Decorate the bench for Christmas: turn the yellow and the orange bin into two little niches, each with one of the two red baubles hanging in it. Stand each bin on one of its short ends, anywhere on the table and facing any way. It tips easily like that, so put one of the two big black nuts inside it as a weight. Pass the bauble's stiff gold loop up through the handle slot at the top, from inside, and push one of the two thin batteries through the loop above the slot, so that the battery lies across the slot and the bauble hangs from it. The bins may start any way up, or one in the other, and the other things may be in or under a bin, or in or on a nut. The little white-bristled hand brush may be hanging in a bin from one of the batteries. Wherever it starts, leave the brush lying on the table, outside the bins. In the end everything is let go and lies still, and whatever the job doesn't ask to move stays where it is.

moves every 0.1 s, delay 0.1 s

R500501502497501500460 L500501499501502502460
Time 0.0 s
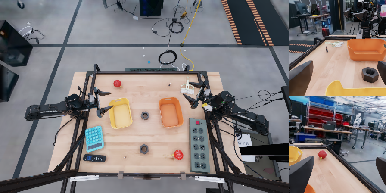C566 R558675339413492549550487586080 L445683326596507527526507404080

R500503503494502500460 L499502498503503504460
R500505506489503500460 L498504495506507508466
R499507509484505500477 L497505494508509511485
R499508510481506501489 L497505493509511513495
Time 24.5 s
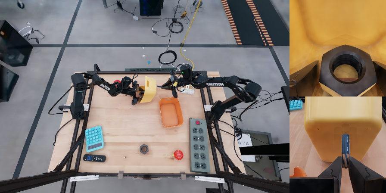C566 R525698353411546499500501600009 L494726353584553503503501400065

hold
hold
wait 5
R503496500 L495497500
R506493499 L491495499
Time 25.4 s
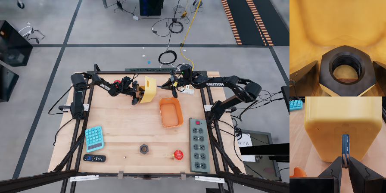C566 R525698353411546499500501600009 L494725353584554503503501400066

R506484500 L480490500
R503476500 L473486500501500502500
R492471499500499501493 L472486502502502506500
R482471498 L476488504504503509500
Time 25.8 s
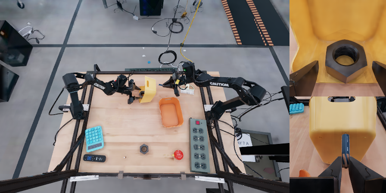C566 R527691353411546499499501600009 L486721354583555503503502400066

R484479499 L484493503503503507500
R483490500 L485495505504503510500
R479496500 L483495507505505515500
R482500499 L480493509506506518500
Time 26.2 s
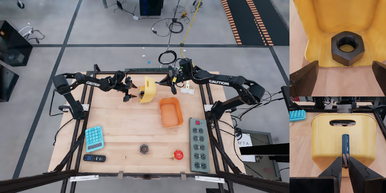C566 R519684353411545498498501600009 L479717355576565502497506400066

R489504500 L479493509506506518500
R496505500 L479493509506506517500
R499502500 L478494509507506518500
L479493509507506518500
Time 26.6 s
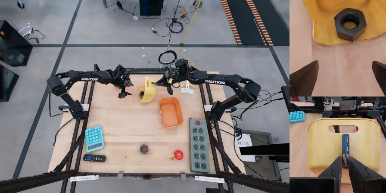C566 R515685352411545498498501600009 L471714359557582502485512402066

L480493509507506518500
L479493509506506517500
L479494509506506518500
L479493510506506518500
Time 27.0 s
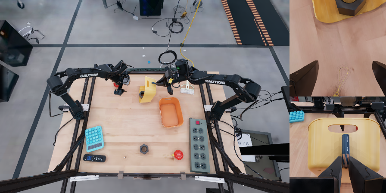C566 R515685353411545498499501600009 L463710362536593505473516405066

L479494509507506518500
L480494508506505517513
L482494508505505515513
L486495507504503511508
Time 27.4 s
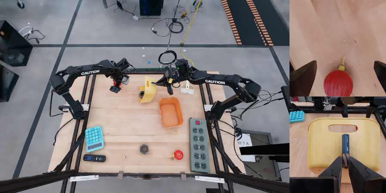C566 R515685353411545498499501600009 L456707366514598511461516409074

L489497505503503509500
L491498504503502508500
L492498503502502507500
L493498502502502506500
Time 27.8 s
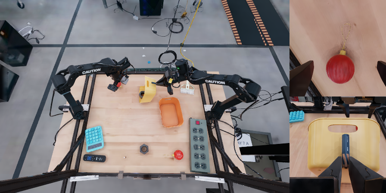C566 R515685353411545498499501600009 L452706368503599515455515412079

L495498502501502505500
L496499502501501503500
L496499501501501503500
L495500501501501504500
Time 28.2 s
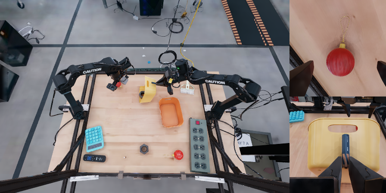C566 R515685353411545498499501600009 L450705368497599517453513413079

L495499502501502504500
L497500502501501503500
hold
hold
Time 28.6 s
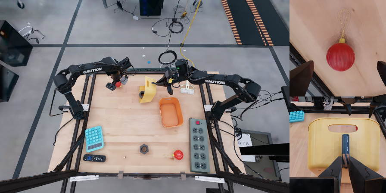C566 R515685353411545498499501600009 L448704369494598518450513414079

hold
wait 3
L498505502499500500500
L496509504497499501500
L491521508494498503500
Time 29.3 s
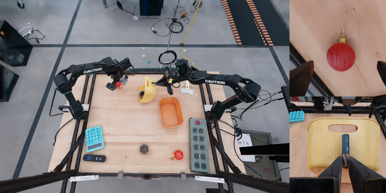C566 R515685353411545498499501600009 L448706370493598518451512414079

L490527512493498504500
L492521509495499503500
L494518507497500502500
L495517506497500501500
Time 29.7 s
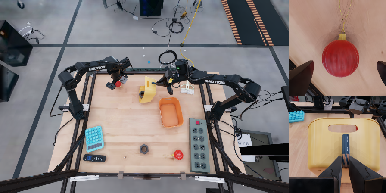C566 R515685353411545498499501600009 L445714373488599510453503412079

L494518506497499501500
L496513504497499501500
L497511502
L498510501
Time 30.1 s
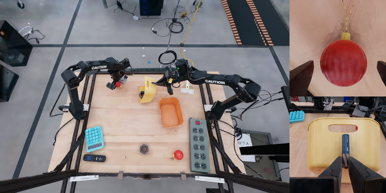C566 R515685353411546498499501600009 L443720376487599506454499411079

L498508501
L498507501
L499506500
L499505500
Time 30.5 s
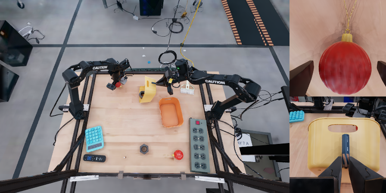C566 R515685353411546498499501600009 L442723376487599506453499412079

L499505500
L499505500
L499505500
L499502500500500501460
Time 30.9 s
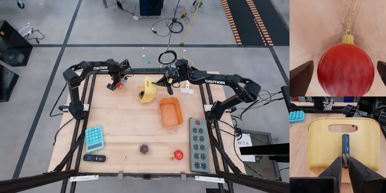C566 R515685353411546498499501600009 L442725376487599506453499412079

L500501500500500501460
L499501500500500501460
L500500500500500500460
L500500499499500500460
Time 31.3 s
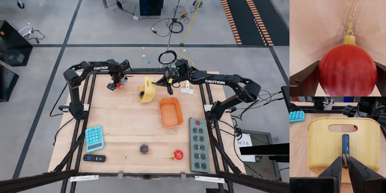C566 R515685353411546498499501600009 L442725376487599506453499412060

L499501499499500500460
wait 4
L500494499
L499488499
L504481499500498496490
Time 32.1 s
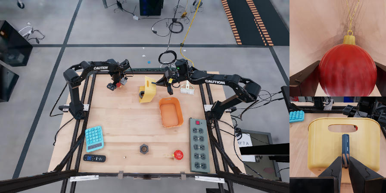C566 R515685353411546498499501600009 L442724376487599505453499412060

L507478497500497493490
L513482494498496487490
L516487492498495483490
L518492490497494481490
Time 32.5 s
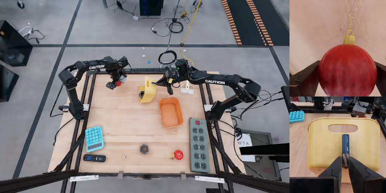C566 R515685353411546498499501600009 L445717374498600503457502410060

L519493490497494480490
L519493489497494480490
L518492489497494480490
L519492489497494481490
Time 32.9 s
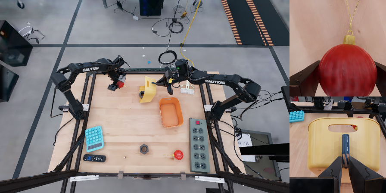C566 R515685353411546498499501600009 L452715370525597500467509406060

L518492489497494481490
L518491490497494480490
L518492490496494480490
L518492489496494481490
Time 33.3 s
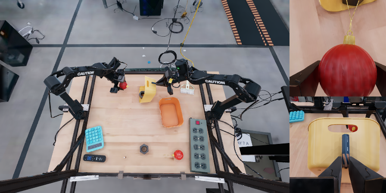C566 R515685353411546498499501600009 L458712365549587500478512403060

L517492489497494481490
L518491489497494480490
L518491490497494480490
L517492489496494481490
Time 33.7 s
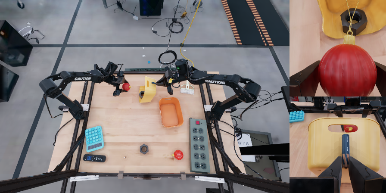C566 R515685353411546498499501600009 L465710361571571502491511401060

L517491489496494481490
L517491489497494481490
L517491489497494480490
L517492490497494481490
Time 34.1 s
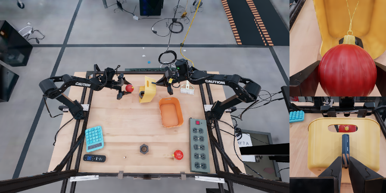C566 R515685353411546498499501600009 L472707357586550506503508400060

L518491490497494481490
L522494493497495486490
L524496496498496490490
L517496499499498495490
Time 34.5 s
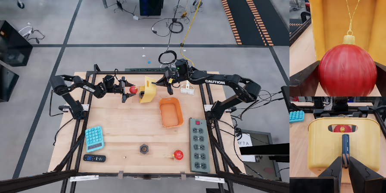C566 R515685353411546498499501600009 L480706353594530512512502401060

L514498500
L515499502
L515500501
L512500501
